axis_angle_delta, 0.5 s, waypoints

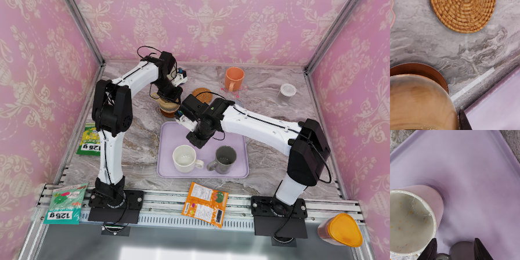R 207 10 137, 15 21 -97, 82 -57 0, 38. L 420 107 85, 6 -35 -93, -50 -82 28, 9. Camera -151 -1 841, 49 3 -87, 5 -100 0

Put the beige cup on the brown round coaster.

right position: -1.5 0.1 0.0; rotation: -0.42 0.20 0.89 1.6; gripper: 3.9
left position: 0.0 0.1 0.0; rotation: 0.92 -0.35 0.19 0.4; gripper: 0.0
